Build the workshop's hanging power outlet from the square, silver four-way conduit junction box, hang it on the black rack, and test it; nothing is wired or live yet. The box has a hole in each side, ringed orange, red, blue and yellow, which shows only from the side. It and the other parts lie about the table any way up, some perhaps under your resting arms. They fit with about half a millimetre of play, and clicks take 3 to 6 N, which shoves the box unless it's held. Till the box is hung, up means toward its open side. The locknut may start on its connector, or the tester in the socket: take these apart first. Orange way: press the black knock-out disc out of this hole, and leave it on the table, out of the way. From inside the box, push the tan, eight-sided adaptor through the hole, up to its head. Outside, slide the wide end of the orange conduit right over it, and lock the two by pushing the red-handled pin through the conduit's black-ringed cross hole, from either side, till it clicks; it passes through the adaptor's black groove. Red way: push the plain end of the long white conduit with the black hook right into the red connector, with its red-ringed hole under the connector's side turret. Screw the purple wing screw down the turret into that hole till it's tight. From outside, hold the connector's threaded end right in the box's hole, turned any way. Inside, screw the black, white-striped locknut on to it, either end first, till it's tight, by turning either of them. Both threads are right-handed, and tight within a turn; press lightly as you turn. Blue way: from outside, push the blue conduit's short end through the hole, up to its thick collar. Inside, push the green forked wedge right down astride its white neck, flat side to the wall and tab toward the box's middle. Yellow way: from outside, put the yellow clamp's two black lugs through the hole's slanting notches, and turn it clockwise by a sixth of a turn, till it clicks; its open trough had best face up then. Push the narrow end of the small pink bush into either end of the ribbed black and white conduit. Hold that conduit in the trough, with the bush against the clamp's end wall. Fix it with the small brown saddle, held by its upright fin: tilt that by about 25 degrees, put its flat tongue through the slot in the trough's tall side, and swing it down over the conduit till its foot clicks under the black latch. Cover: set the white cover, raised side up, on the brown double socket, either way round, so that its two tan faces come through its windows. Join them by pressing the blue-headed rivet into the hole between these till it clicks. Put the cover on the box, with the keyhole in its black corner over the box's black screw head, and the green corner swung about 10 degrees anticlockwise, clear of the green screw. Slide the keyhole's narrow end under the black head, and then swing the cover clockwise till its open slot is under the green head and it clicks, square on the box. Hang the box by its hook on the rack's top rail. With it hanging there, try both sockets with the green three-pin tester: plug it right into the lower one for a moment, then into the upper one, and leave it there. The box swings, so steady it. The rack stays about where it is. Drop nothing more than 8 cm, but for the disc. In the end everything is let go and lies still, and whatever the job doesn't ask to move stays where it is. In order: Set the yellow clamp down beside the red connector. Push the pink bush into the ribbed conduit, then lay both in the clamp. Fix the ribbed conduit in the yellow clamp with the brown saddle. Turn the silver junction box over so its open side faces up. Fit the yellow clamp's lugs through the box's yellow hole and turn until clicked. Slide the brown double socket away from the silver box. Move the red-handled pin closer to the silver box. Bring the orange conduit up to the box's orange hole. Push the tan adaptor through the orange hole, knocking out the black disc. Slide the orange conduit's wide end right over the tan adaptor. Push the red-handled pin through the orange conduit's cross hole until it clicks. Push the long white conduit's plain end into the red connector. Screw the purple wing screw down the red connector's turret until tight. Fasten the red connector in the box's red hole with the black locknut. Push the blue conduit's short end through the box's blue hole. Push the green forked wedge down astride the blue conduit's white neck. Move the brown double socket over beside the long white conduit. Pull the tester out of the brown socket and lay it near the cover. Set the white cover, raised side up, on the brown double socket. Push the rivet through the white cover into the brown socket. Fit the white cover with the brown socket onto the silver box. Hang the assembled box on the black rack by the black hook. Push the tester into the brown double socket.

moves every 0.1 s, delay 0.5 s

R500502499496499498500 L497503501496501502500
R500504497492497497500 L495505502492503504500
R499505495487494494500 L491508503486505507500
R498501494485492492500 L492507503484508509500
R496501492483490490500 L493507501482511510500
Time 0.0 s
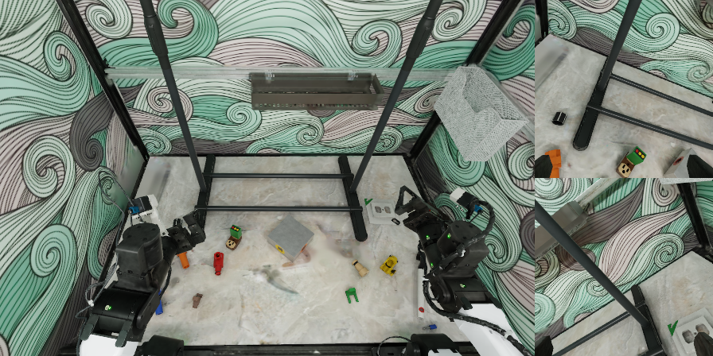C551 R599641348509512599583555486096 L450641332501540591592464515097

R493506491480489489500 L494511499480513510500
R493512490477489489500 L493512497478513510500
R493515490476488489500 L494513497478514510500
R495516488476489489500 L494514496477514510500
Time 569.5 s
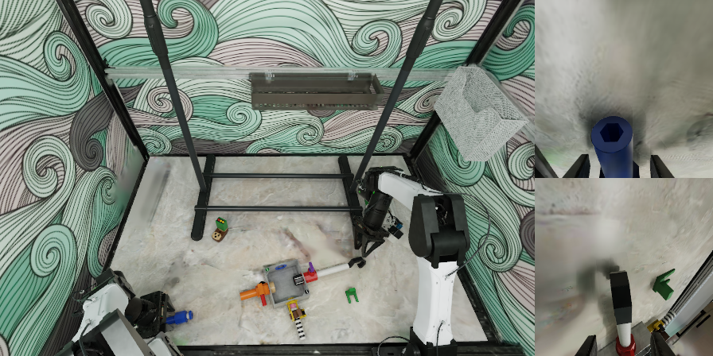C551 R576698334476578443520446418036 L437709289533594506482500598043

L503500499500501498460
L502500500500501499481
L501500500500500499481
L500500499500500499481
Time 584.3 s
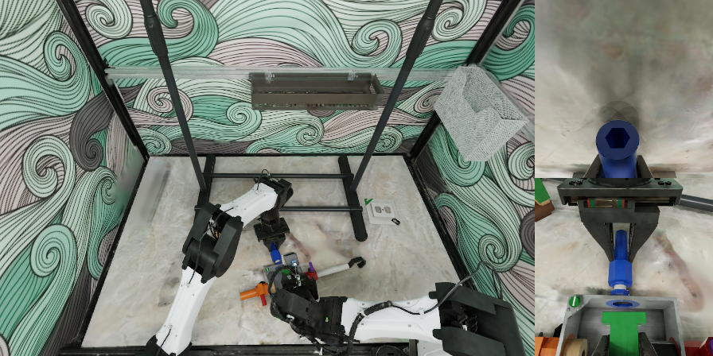C551 R517693316476557579595498530017 L509709341510596472596499529020

R496506506504502502490
R496502505504502503490
R496501505504502502490
R496500505504502502490
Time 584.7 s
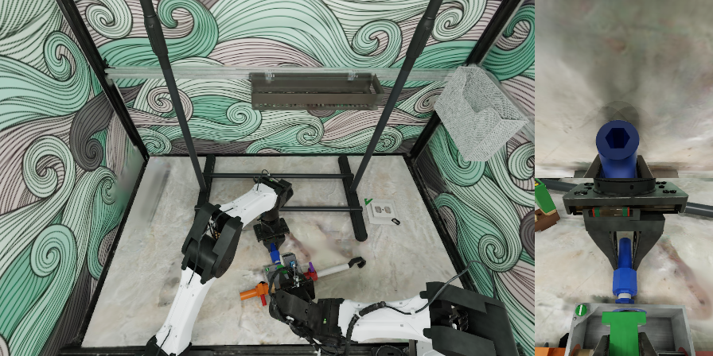C551 R515693317475554581595500530017 L509708341509596472596499529020

R497500505504502502490
R496499505504502502490
R497499505504502502490
R497499504503502502490
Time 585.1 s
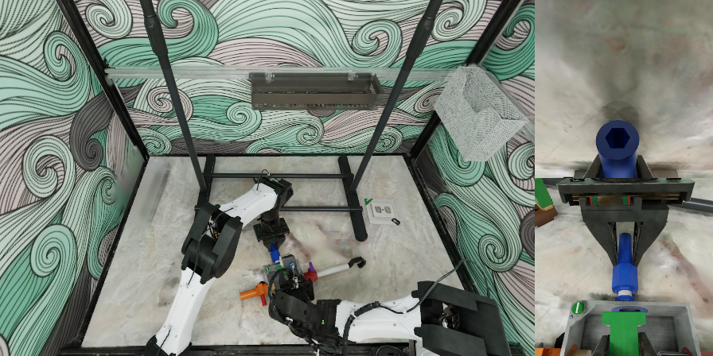C551 R515695317475554581595500530017 L509708341509596472596499529020

R497498503503501502490
R498498502
R499498501
hold
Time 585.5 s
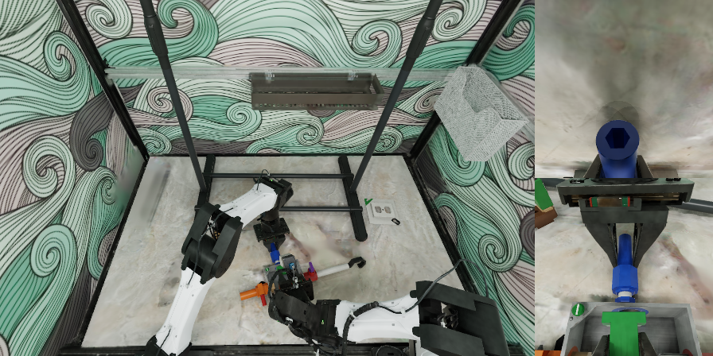C551 R515695317475553581596500529017 L509708341509596472596499529020

hold
R501502500
hold
hold
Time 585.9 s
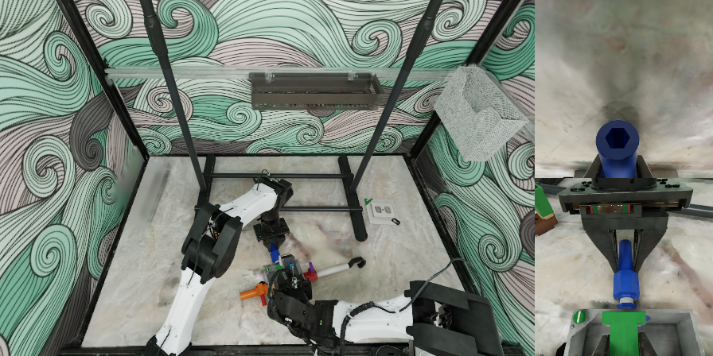C551 R514695318475550583596501528017 L509708341509596472596499529020

hold
L503500499
L506499498
L506499499
L504499500
L502499502
L501499502
L501499502
L501499502
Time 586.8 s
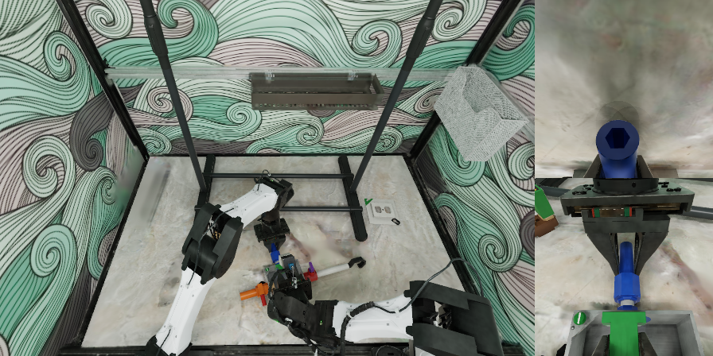C551 R514695318475549583596501528017 L509708340509596472596499528020

L501499502
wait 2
L499502499
L499502499
L499502499
